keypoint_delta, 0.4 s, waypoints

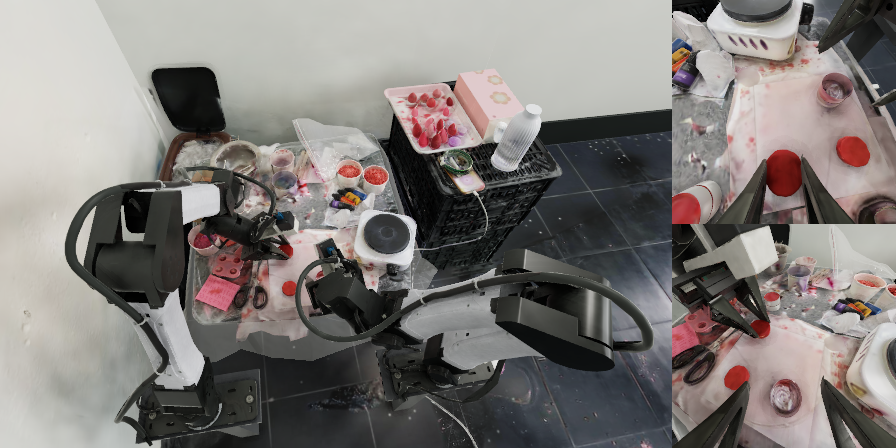R -26 712 341, -43 51 75, 87 1 49, 70. L -118 741 410, 70 71 -2, -2 -1 -100, 31. Camera 775, 0 84 54, 100 0 0

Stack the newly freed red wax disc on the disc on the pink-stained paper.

R508454605472496447426493480 L514459409507499549488496534
